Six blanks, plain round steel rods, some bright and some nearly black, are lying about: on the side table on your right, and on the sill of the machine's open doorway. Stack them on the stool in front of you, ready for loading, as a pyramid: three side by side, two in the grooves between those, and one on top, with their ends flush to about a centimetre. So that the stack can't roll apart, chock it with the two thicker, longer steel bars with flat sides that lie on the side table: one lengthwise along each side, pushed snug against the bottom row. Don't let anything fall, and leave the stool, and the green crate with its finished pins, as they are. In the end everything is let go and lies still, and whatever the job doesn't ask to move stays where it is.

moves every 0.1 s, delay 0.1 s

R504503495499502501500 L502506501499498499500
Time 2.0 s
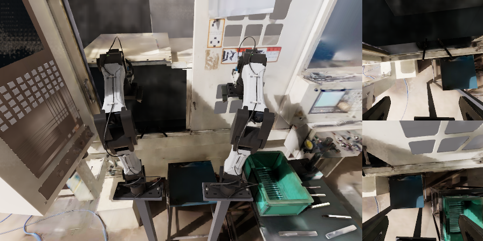C538 R553611422499589546600501501092 L435609422500588547600501499092

R508507490498503501500 L504513501498497499500
R515513481497507503500 L508525503496494498500
R519515473498509504500 L511531505495491497500
R513508477500506503500 L508522502497491498500
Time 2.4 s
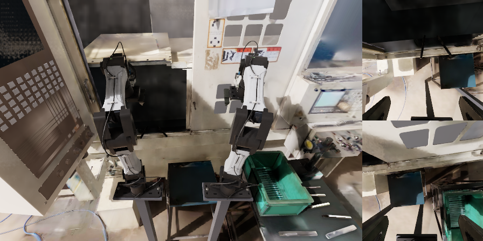C538 R558615418500591542600503494092 L437616423501590543600499501092

R512508477501505502491 L507522504497490498491
R514512475500506503491 L507525508497489499491
R517515472499508503500 L509530510496488498500
R517515472500509503487 L509533513494487498484
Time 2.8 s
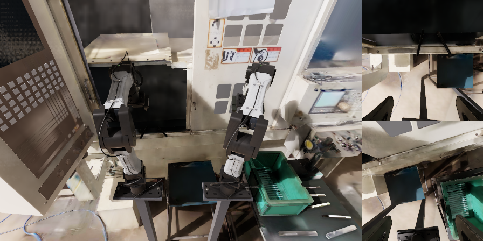C538 R564621409502592539598505482084 L440625425500592538600497508084

R516516471500509503487 L509536515493487498484
R516516472500509503494 L509535516493487498493
R516517473500509502487 L509535516493487499485
R516518473500510502488 L509534517494486499485
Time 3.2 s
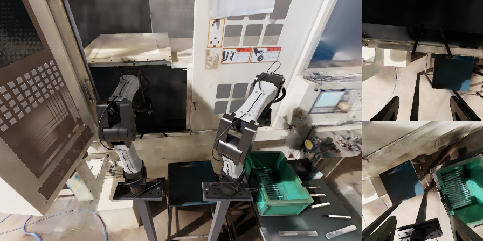C538 R571628398504594534594509467068 L444637430498595531598496519065

R516517474500509501494 L509534517494487499493
R517517475500509501487 L509535517494486499484
R517517474500510501487 L510535517494486499484
R516517474500510501494 L510534517494487499493
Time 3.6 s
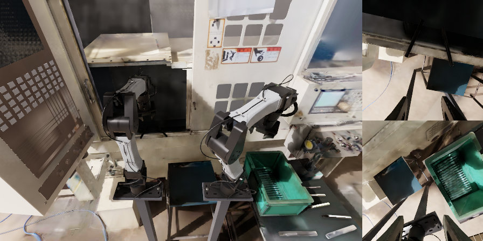C538 R577635388505595530587510451050 L448648436497597523595496530043

R516517474500509500487 L510535516494488500491
R517518474500509500487 L510535517495488501491
R516518474500509500494 L510533517496489501500
R516519473499509500500 L510527522498488499500
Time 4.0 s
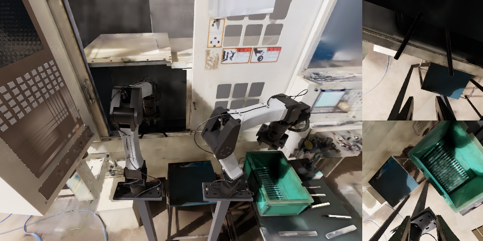C538 R583642378508596526577511437035 L452661441495599514591499540031

R517520472499510501500 L511520529501488498500
R517520472499509501500 L513514535504488497500
R517521471499510502500 L513508535505490496500
R516521470499510501500 L512505531504492496500
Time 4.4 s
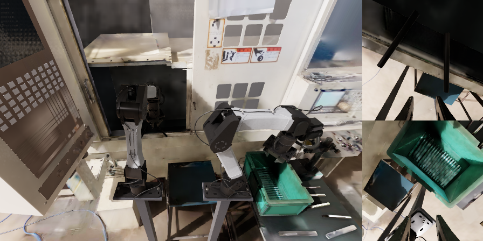C538 R590650366510597523565511425034 L455671449495599511586499551031

R516520471499510501500 L511504529504493495500
R515520470499509501500 L510504523503496496500
R515521468499510502500 L509505517502498497500
R514521468498510502500 L508506513501499498500
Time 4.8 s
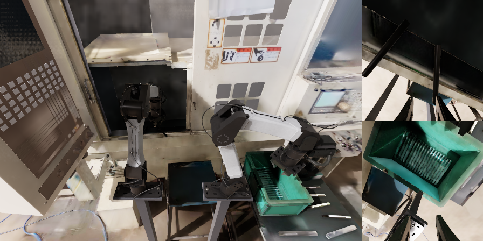C538 R595656357511597521554512417034 L457673454497599511583496555031

R514522468498510501500 L508504512
R514522467498511501500 L507501511
R513522468498511502500 L506499511
R513524468498510502500 L505497511503500498500
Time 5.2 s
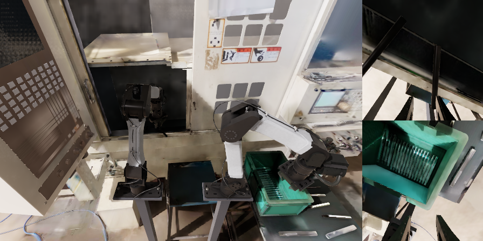C538 R600664347513598518541511410034 L458676454497599510583497556031

R514525468497510502500 L505497510
R512525469497511503500 L505497510
R513526471496511503500 L504497510
R514527471496512503500 L504497510
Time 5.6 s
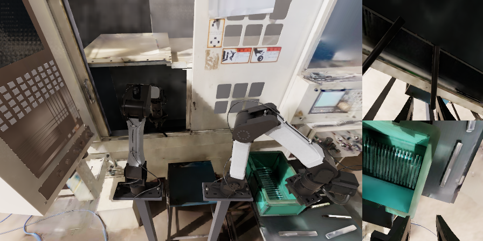C538 R606673337513598514530510405034 L458676454497599510583497556031

R514527472496513504500 L504497509
R515528473495514504500 L504497509
R519528473494515503500 L504497509
R521526473494515502500 L504497509
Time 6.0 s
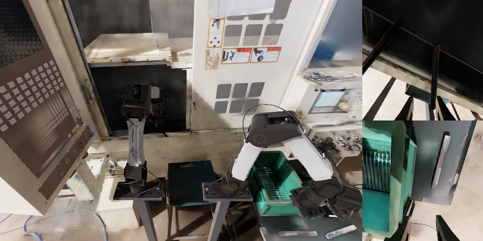C538 R610684329510599510519508402034 L458676454497599510583497556031

R522527475494515501500 L504497509
R523528478494514501500 L503497508
R521527481494513501500 L503498505
R517517485495510501500 L502500502
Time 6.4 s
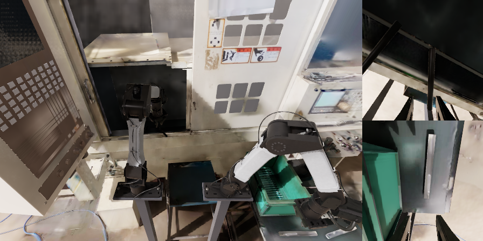C538 R615697324507600505504504400034 L459675456498599512583495556031

R515513488496507500500 L502500501
R517512490496505499500
R516513492497504499500
R513512494497503500500
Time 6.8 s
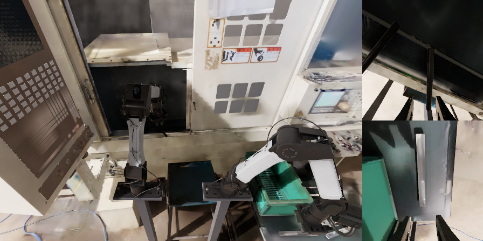C538 R616702322505600503498503400034 L459675457499599512583494556031

R513507495497502499500
R514504496497501498500
R514504497497500498500
R514505497
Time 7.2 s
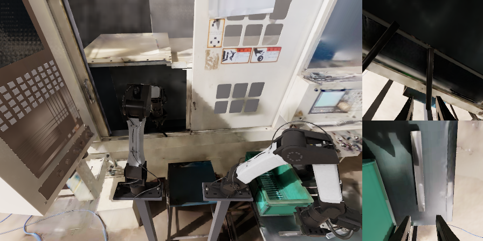C538 R617706321504600502495502400034 L459675457499599512583494556031

R513506497
R513504497
R513503498498499499500
R513501498
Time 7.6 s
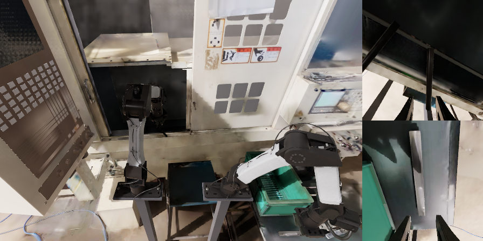C538 R617709321503600502495502400034 L459675457499599512583494556031

R512499497
R511498497
R511497497
R511497497
R511498497
R511498497
R511497497
R511497497
R511498497
R511497497
R511497497
R511498497
R511498497
R511497497
R511497497
R511497497
R511498497
R511498497
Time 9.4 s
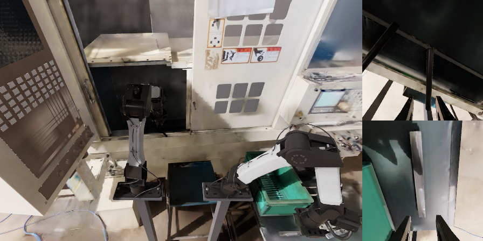C538 R618709321503600501495502400034 L459675457499599512583494556031

R509498498
R507499498
R507499498
R507499498
R506499498
R506499498
R509512500 L502511502498501501500
R512522501499498499500 L504519504497501501500
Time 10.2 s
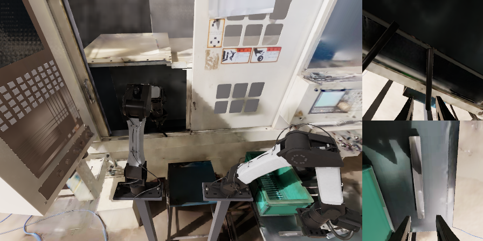C538 R619709321504600501495501400034 L459675457499599512583494556031

R511527503 L505524503496501501500
R508518503 L502517500496501501500
R509513501499498499500 L502512501
R511511500 L501509503499501500500
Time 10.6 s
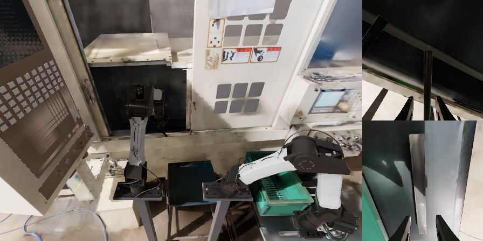C538 R620717322503600501497501400034 L461682458498600508584497555031

R510512500 L502510502
R508511501499498500500 L502510500
R508509501 L502509500498501501500
R509507500 L501507499
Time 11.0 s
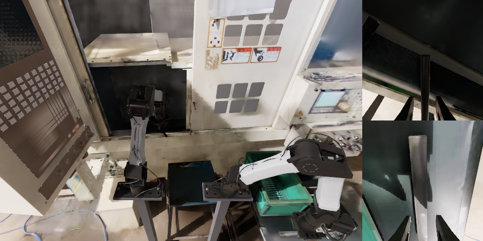C538 R621721323503600501498501400034 L461685459498600507584497555031

R508507500 L501508499
R508508500 L500507498498501500500
R507508500 L500507499
R507505500 L500505499
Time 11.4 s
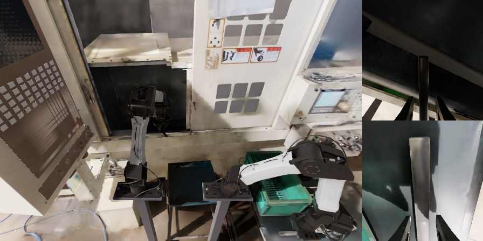C538 R621724323503600501498501400034 L462687459498600506584499554031

R507502500 L500503500
R507500499
R507500499
R507500499
R507500499
R507500499
R507500499
R507500498
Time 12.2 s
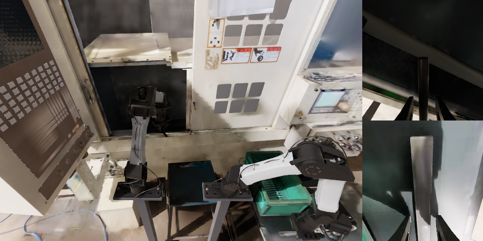C538 R621724323503600501499501400034 L462688459498600505584499554031

R505500499
R502501499
hold
hold
R501500500500499500465
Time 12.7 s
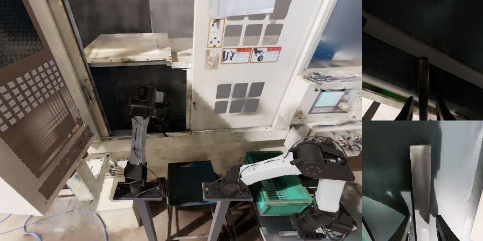C538 R623724323504600500499500400034 L462688459498600505584499554031

R501500500500499500465
R501500499500499500485
R501500500500499500485
R501500500500499500485
R506492498499500498490
R510483495499500496490
R501467492500501498490
R492450489502502499490
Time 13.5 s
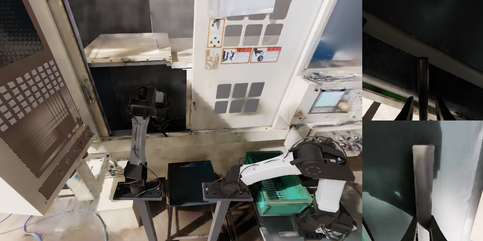C538 R622724323502600501499501400016 L462688459498600505584499554031

R489431485502502497490
R489422481502501493490
R481422491503498494490
R475427503504495496490
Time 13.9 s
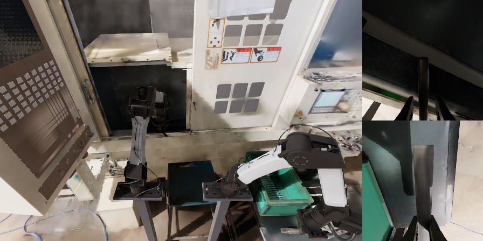C538 R617705320499600502496502400016 L462688459498600505584499554031

R472434521503491498490
R473439531501489499490
R473448540498487500490
R474455546497485500490
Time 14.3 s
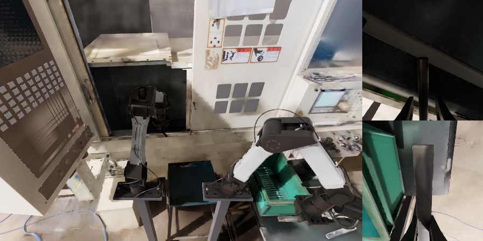C538 R607684326496600505503505400016 L462688459498600505584499554031

R475467542496487501490
R475475535496490501490
R476480531496492501490
R473483531497492502490
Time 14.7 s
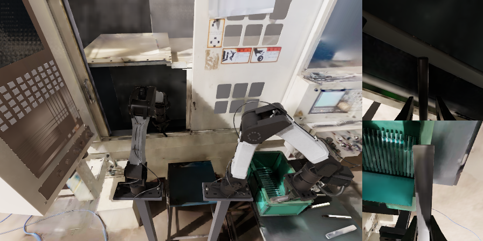C538 R600674341493600501520503402016 L462688459498600505584499554031

R473484532498492502490
R473486532498492503490
R472489532499492503490
R471492532499492503490
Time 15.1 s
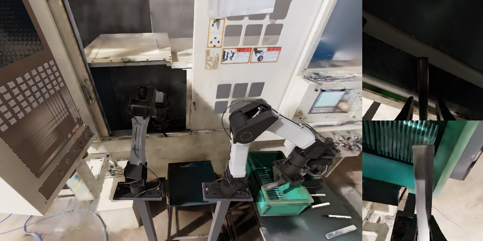C538 R592668354487599498534502406016 L462688459498600505584499554031

R470494531500493503490
R469497531500492503490
R468499531501492503490
R466500531501492504490
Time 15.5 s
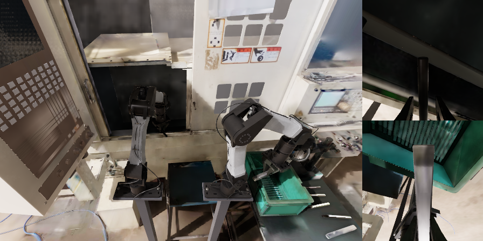C538 R585667364485599494546501411016 L462688459498600505584499554031

R465503531501492504490
R464506531502492504490
R463508529502492504490
R464511527502492503490
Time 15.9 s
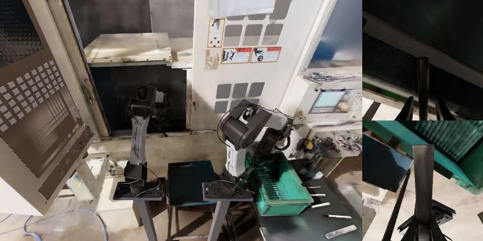C538 R575669374482598489559502419016 L462688459498600505584499554031

R464513526502492503490
R464515524501492503490
R463518521501492504490
R463522519500492504490
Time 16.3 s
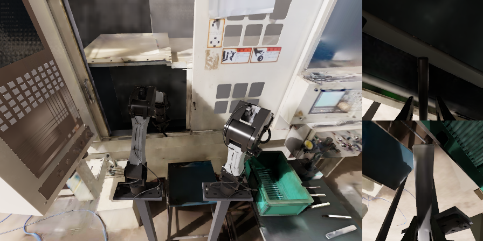C538 R565674384484598488571502430016 L462688459498600505584499554031

R463523516499492504490
R464525514499492503490
R465526512499492503490
R466526510498492503490
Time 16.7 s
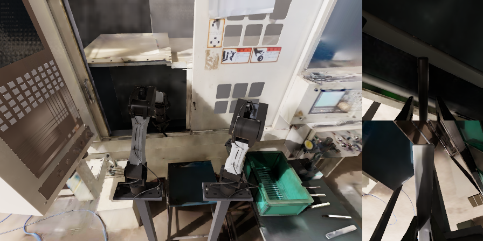C538 R556682393487598487581503441016 L462688459498600505584499554031

R466527508498492502490
R467528507499492502490
R468528504499492502490
R469529502499492502490
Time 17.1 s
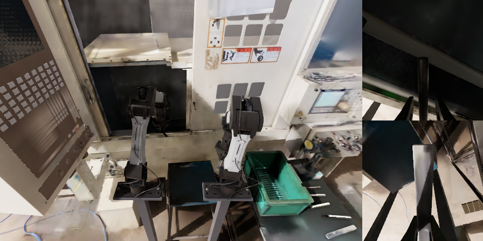C538 R545693400490599486589502454016 L462688459498600505584499554031

R469529502499492501490
R469529501499492501490
R470529501499492500490
R472530500500491500490
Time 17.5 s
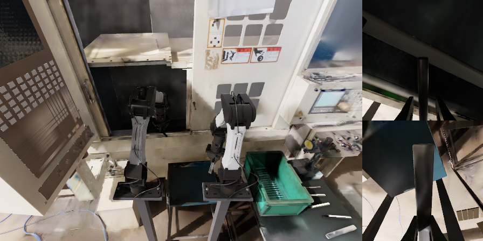C538 R536702404493599488593502464016 L462688459498600505584499554031

R474529500500491500490
R475529501501491499490
R475530503502491499490
R475529507503491498490
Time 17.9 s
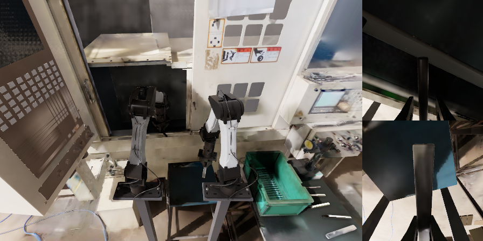C538 R527714405495599489597503476016 L462688459498600505584499554031

R476528510504491498490
R476528512506491498490
R477528512507490498490
R479530509506491498490
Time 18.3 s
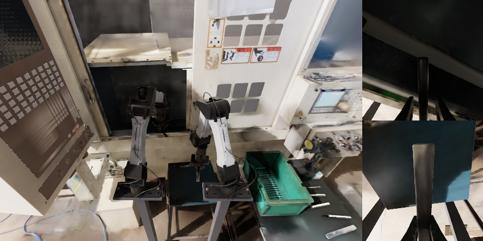C538 R518725408497600494599503489016 L462688459498600505584499554031

R480531508506491498490
R483529507505492498490
R489519505504494498490
R492516505503496498490
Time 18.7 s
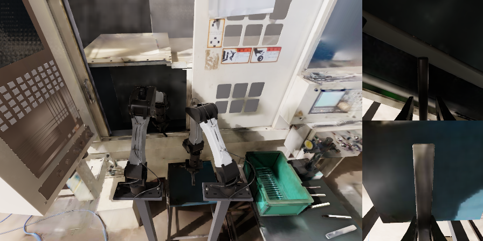C538 R511736410498600499600502499016 L462688459498600505584499554031

R494515506503497498490
R494515505503497499490
R496512503503497499490
R497508502502498499490
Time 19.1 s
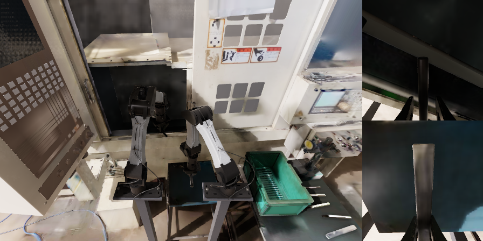C538 R508742411499600501600501503016 L462688459498600505584499554031

R498506503
R498505504
R498506504
R498506503502499499490
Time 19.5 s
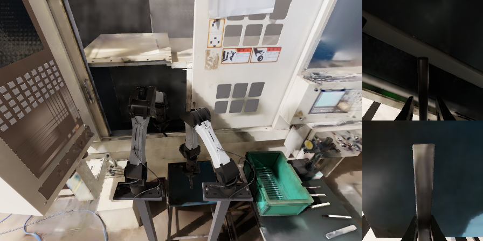C538 R508746411499600502600501504016 L462688459498600505584499554031

R499504502
R500503502
R500502502
R500501503
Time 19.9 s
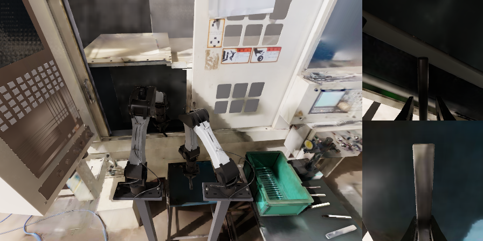C538 R507748411500600502600500505016 L462688459498600505584499554031

R500499503
R500498503
R500498503
R500498503
R500498503
R500498503
R499498502
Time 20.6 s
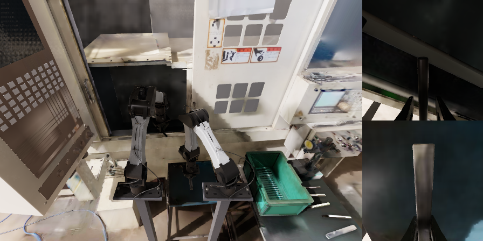C538 R507748411500600503600500505016 L462688459498600505584499554031

R499498502
R499498502
R499498502
R499498502
R499498502
R499498502
R499499502
R499499502
R499499501
R499499501
R499499501
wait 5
R499506501500499500490
R498513501
R498517501
